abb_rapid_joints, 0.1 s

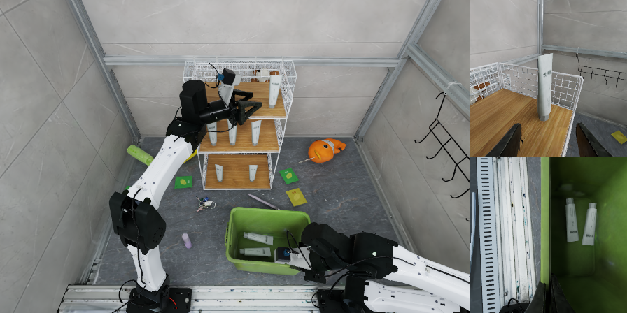R joints 66 48 46 -58 -6 -19, 70 -104 160, 11 50 -86, 99 -8 8, 3. L joints -21 106 110 -3 46 -3, 448 11 461, 40 -92 3, -92 -40 5, 55. Camera -129 59 883, 65 1 -76, 1 -100 0
T_ROB_R: MoveAbsJ [65.6,47.8,45.8,-57.9,-5.9,-19.5], vmax, fine, tool0;
T_ROB_R: g_MoveTo 2.9;
T_ROB_L: MoveAbsJ [-20.8,105.9,109.7,-2.6,46.0,-3.4], vmax, fine, tool0;
T_ROB_L: g_MoveTo 54.8;

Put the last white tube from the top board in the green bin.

T_ROB_R: g_MoveTo 0.0;
T_ROB_L: MoveAbsJ [-20.4,105.9,110.8,0.5,45.4,-4.5], vmax, fine, tool0;
T_ROB_L: g_MoveTo 55.3;
